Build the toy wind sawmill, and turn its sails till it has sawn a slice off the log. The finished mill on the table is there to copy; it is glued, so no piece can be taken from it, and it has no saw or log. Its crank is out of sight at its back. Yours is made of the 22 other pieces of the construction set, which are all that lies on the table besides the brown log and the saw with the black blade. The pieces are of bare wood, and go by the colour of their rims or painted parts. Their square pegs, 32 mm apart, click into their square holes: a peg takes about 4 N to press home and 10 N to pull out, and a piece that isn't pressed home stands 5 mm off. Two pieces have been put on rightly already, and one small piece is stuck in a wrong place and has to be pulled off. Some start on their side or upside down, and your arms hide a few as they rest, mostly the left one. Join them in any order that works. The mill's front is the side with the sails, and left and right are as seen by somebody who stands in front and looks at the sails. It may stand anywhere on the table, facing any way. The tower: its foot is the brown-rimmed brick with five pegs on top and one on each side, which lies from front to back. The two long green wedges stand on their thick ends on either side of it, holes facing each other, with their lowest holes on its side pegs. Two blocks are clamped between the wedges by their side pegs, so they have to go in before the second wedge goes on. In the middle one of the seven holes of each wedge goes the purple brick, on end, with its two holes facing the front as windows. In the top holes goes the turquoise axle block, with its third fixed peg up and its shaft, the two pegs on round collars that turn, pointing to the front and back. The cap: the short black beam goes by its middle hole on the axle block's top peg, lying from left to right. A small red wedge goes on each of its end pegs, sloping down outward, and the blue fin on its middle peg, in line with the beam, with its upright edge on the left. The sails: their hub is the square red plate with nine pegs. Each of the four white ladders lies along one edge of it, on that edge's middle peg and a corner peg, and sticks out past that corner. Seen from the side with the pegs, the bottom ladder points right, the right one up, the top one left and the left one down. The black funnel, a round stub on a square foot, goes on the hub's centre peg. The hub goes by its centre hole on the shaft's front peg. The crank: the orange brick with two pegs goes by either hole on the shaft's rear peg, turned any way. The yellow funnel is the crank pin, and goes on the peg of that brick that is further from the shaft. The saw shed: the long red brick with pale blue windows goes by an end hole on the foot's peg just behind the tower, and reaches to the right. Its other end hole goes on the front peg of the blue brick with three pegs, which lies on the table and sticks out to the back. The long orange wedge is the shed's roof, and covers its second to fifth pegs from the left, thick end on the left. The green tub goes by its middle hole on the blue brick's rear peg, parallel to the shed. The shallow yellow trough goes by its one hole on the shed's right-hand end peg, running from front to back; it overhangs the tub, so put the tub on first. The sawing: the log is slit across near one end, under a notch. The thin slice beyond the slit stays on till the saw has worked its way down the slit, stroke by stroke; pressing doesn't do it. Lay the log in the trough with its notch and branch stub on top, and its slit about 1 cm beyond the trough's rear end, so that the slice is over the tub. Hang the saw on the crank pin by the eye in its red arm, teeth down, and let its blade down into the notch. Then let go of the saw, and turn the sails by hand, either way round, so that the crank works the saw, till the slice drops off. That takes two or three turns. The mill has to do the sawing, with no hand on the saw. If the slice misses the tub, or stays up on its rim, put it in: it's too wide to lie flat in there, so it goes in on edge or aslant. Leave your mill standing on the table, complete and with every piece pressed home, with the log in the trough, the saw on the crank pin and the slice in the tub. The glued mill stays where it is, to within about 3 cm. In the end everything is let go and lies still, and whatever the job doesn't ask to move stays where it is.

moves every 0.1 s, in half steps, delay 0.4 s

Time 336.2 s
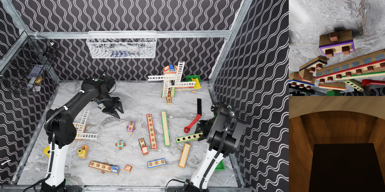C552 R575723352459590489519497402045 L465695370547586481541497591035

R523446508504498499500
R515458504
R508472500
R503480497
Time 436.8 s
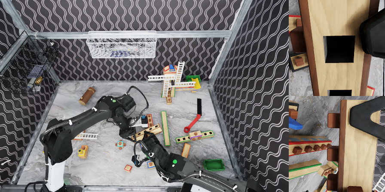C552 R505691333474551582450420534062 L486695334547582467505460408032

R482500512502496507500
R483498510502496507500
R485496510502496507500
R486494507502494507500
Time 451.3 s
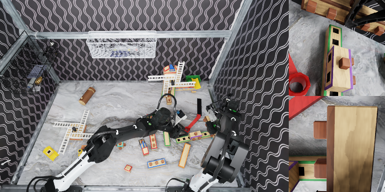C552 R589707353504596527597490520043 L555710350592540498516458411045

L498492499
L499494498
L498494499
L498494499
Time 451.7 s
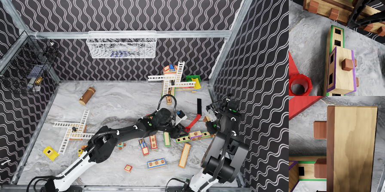C552 R589707353504596527597490520043 L556709351592539499517459410045

L498494499
L498494499
R502506501502500501490 L499496498
R505512503 L499496498
R503512503 L498496499
R502518499501500504490 L499496498
R503522495 L498496499
R502520494 L498496499
R496522491 L499496498
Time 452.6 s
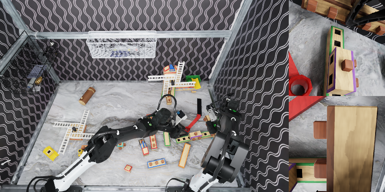C552 R590707354505596528597489521043 L556709351592539499516460410046

R492524490498498506490 L499496498
R490526489498498508490 L498496499
R489528487498500508490 L498496499
R489526487498500508490
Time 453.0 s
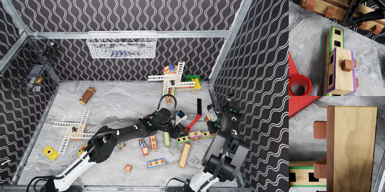C552 R592708355505596529597488520043 L556709351592539499516460410046

R489522487498500508490 L501496498
R489518487498500508490 L500496500
R489516487498500508490 L500496500
R489516487496500507490 L500496500
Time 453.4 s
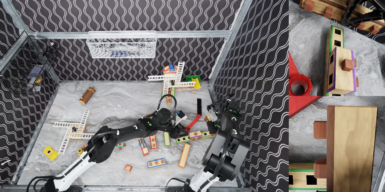C552 R592709355505595530597488521043 L556709351592539499517459410046

R490514489497500505490
R493508494
R495506495
R497502497
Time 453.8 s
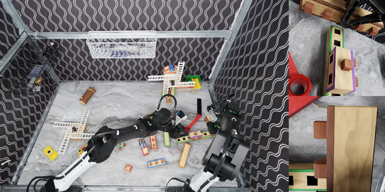C552 R592710354504595530597489521043 L556709351592539499516459410046

hold
hold
hold
R501502498
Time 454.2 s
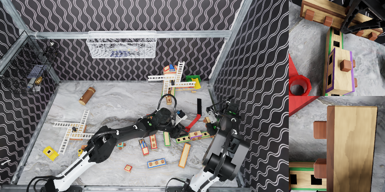C552 R591712353503596529597491521043 L556709351592539499516459410046

R498504499
R498504499
R498504499
R501504502
R501504502
R503502505
R503504505
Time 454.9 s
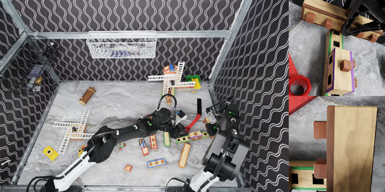C552 R590712353502596528597492521043 L556709351592539499516459410046

R503506505
R501506504
R501506504
R503506505
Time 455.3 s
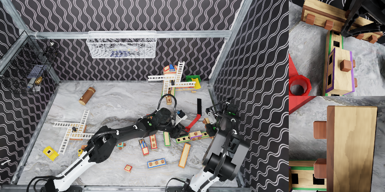C552 R590713353502596528597492521043 L556709351592539499516459410046

R503506505
R503506505
R501506502
R503504503
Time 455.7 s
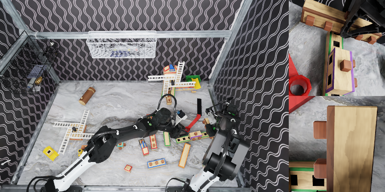C552 R590714353502596528597492521043 L556709351592539499516459410046

R503506503
R503508505
R503510505
R503512505
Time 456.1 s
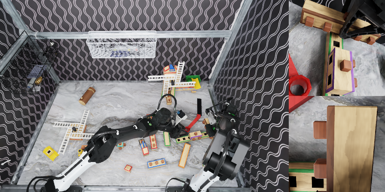C552 R590714353502596528597492521043 L556709351592539499516459410046

R503514505
R503516505
R503516505
R503516505
R503516505
R503516505
R503518505
R503518505
R503518505
R503516505
R503516505
R503516505
R503516505
R503516505
R503516505
R503516505
R503518505
R503512503
R502506501
R500500500
R500496500
R501494502
R501492504
R501488504
R501482504
R499472504
R499464504
R500454506
R502448509
R503452511505500495490
R501458511505500495490
R501464511505500495490
R504464509507500496490
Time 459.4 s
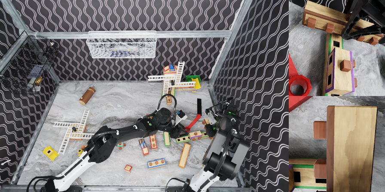C552 R590713352501597526598494521043 L556709351592539499516459410046

R505464512508500494490
R505464514508500494490
R505468514508500494490
R504480507505500495490
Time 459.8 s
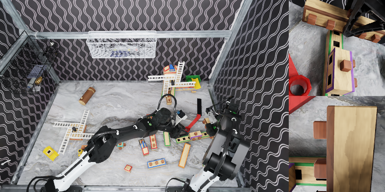C552 R590712352500597525598494521043 L556709351592539499516459410046

R502494501
hold
R501504498
R501504498
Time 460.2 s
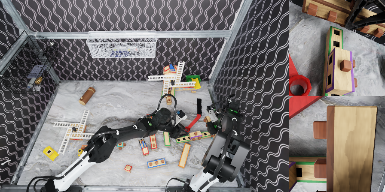C552 R590708353502596528597492521043 L556709351592539499516459410046

R501504498
R501504498
R499504498
R498504499
R498504499
R498504499
R498510499
R498514501
R498520501
R498524501
R498526501
R499526502
R501526502499500504490
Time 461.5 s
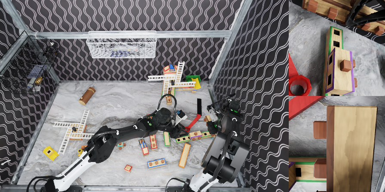C552 R590707353503596529597490521043 L556709351592539499516459410046

R500526500
R500524500
R499522498
R499522498
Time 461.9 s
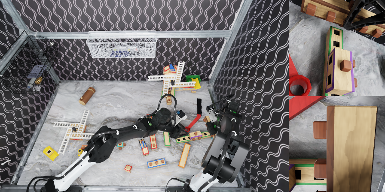C552 R590709353503596529597490521043 L556709351592539499516459410046

R499522498
R499522498
R498518499
R498510501
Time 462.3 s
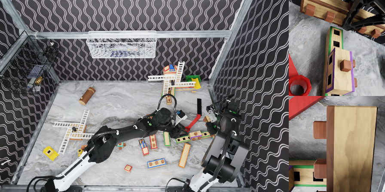C552 R590709354504595530597490521043 L556709351592539499516459410046

hold
hold
hold
hold
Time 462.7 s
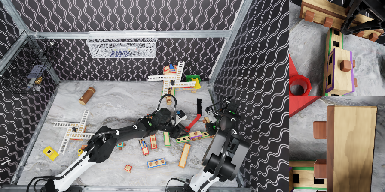C552 R590711353502596528597491521043 L556709351592539499516459410046

hold
R503502497
R503502497
R505504495499502498490
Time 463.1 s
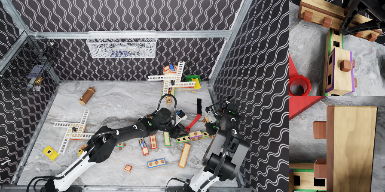C552 R590712354501596529597492522043 L556709351592539499516459410046

R507506496
R507506496
R507506496
R507506496
R507506496
R509506496
R509508498
